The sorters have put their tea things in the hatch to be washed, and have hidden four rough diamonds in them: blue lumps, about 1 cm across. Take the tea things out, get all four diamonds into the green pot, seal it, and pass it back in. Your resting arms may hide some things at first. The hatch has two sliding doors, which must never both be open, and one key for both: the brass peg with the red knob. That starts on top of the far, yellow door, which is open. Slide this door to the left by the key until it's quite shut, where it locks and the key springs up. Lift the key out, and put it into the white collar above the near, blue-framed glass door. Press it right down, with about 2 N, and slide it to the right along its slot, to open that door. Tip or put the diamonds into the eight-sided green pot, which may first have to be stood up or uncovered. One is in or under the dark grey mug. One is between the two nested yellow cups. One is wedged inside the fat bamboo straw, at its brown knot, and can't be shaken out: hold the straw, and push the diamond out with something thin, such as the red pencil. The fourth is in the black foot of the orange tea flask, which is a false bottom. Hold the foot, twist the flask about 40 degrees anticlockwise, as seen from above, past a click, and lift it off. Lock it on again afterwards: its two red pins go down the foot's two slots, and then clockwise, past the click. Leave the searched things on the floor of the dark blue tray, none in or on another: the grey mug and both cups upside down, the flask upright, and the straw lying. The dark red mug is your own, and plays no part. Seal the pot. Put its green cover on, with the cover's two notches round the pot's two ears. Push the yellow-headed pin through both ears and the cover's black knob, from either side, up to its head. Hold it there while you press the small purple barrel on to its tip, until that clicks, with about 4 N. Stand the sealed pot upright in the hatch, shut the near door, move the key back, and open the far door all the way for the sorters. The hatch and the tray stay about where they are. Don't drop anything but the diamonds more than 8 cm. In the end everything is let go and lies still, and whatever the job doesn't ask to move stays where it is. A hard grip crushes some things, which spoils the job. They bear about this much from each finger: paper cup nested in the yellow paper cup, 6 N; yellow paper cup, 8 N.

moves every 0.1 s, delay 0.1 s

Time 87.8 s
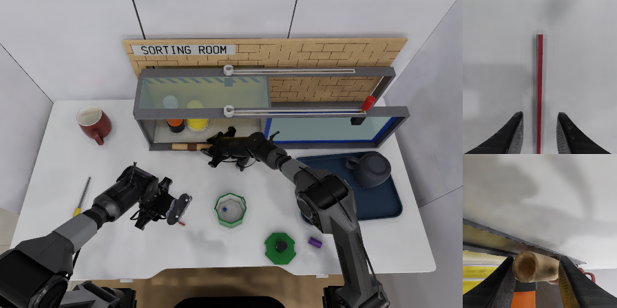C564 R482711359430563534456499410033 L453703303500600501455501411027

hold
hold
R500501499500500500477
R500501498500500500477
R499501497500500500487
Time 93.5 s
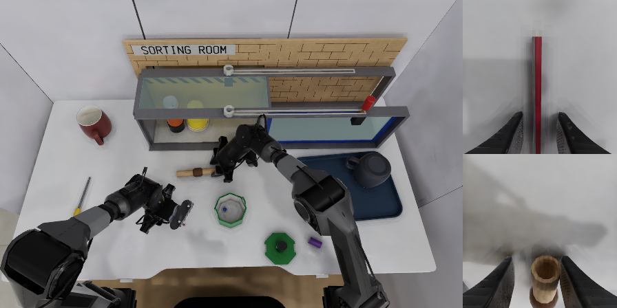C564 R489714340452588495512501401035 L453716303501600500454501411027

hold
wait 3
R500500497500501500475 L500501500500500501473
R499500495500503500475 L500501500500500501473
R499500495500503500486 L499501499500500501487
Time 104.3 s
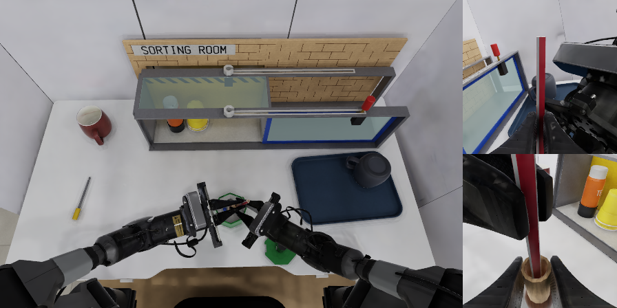C564 R504679301421527556555491583020 L509662296595506531529524407006

L498510504
L498509503
L497511504
L497513504
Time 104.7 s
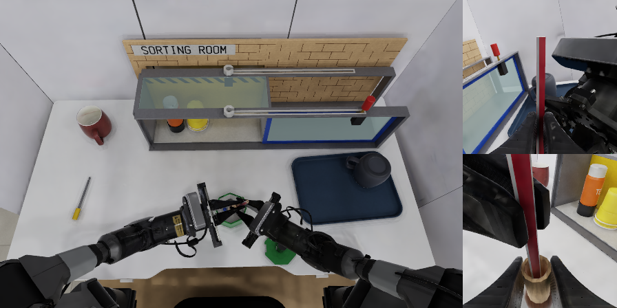C564 R504679301422527556556491583020 L509663296595504530528524407006

R500498499 L497516505
R500498500 L497517505499498503495
R500497500 L496516505499498504495
R500498500 L497512503499498503495
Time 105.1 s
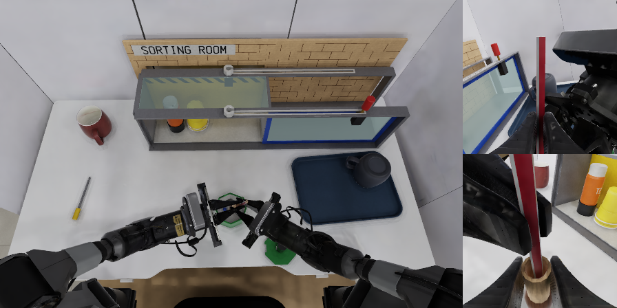C564 R504679301422528556556491583020 L509665297595503530529524407006

L498505503
L499502502
L499502501
hold
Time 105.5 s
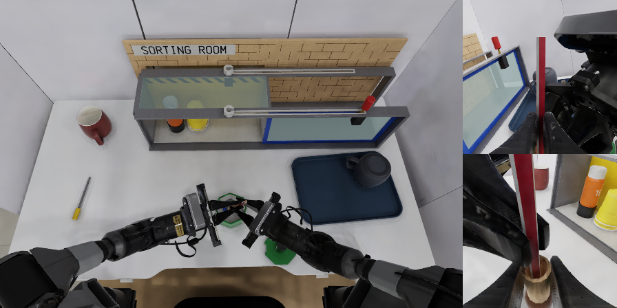C564 R504679301422527556556491583020 L508668297595505531529524407006

hold
hold
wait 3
L501490498
L502480496
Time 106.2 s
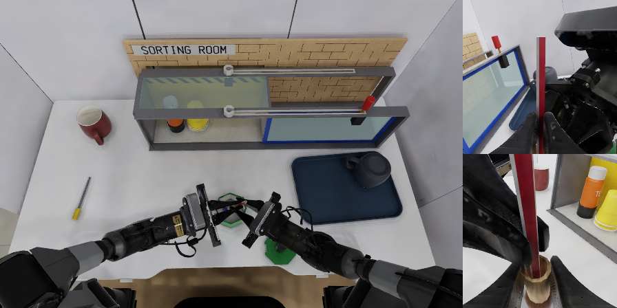C564 R504678301421526556556491583019 L508668298595505532529524407006

L504464492
L507449489
R501502500 L508442487500502498495
R500502499 L508441486
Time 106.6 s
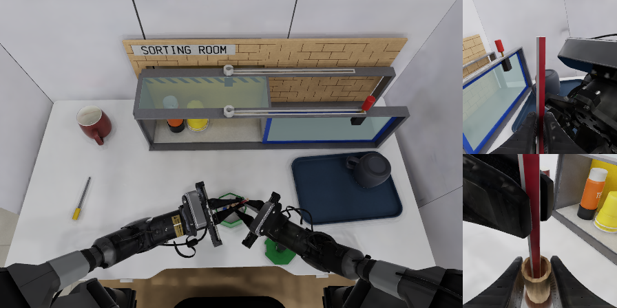C564 R504678301421526556555490583019 L508662297594508533531524408006

L507449486
L506457487
L503461491
L502462494
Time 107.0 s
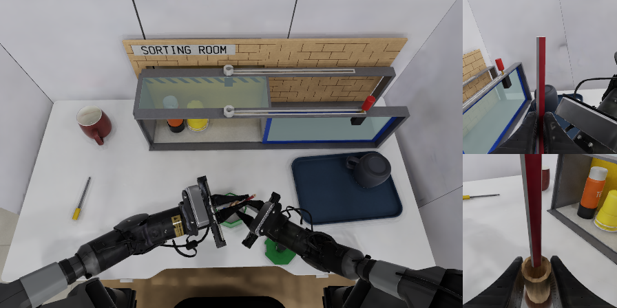C564 R504678301421526556555491583019 L511646294594507532530523407006

L494479517506493507495
L487496538511485514495
R500489500 L477518552513479522495
R499478500 L472532558514477526495
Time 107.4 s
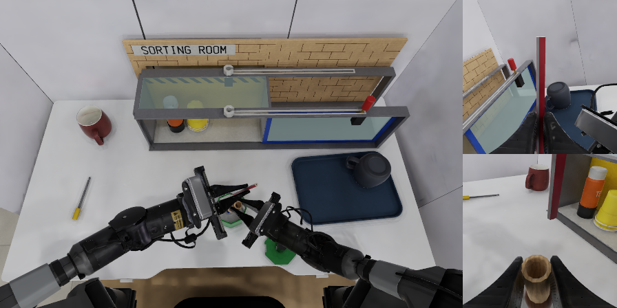C564 R504678301422527556556491583019 L509642300590514541535531412006

R502459506502501497490 L467543555511480531495
R505445512503503495490 L464547551509482533495
R518465524505506482490 L459549543505485534495
R531490535505509470490 L457550537503488536495
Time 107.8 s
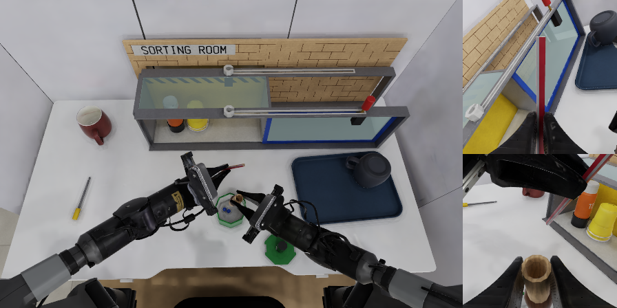C564 R505666303424529558556487581019 L498658317570536562539553425006

R545520539503510460490 L454551527500493538495
R535520527502506470490 L468535515498497527495
R539526526501505468490 L467536510495499527495
R547532527498504465490 L463541505491501529495
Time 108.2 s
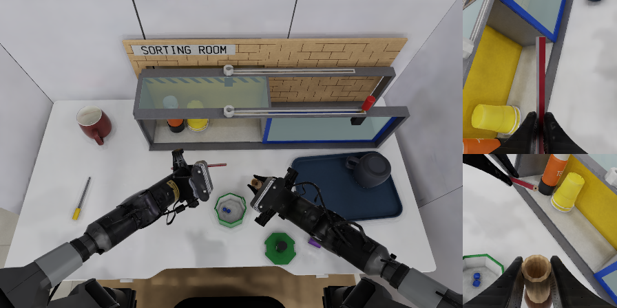C564 R516668312441549564556467576019 L485673325548557567524565428006

R561538530495505458490 L454550501487503534495
R571540524492504455490 L452553490482507535495
R576539519489503455490 L453551481478510533495
R581535511485502456490 L458545472475514529495
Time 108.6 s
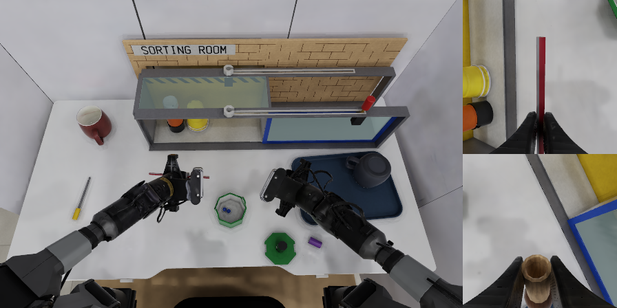C564 R536681320473574562540450577019 L469692324522582553495555417006

R583531506482501457490 L462541466472517525495
R585526497478500459490 L469534459469520519495
R586522492476500461490 L474530454467522514495
R585519483472500463490 L484526464474518508495
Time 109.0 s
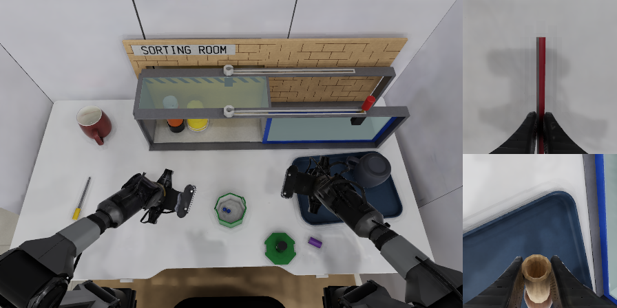C564 R562691320511589544519455587019 L456706312504598521468521408006

R583518478469499465490 L491525475482513504495
R568530473467496473490 L497521488491506501495
R554543472467493480490 L499517494496503501495
R532546479476493488490 L500510498
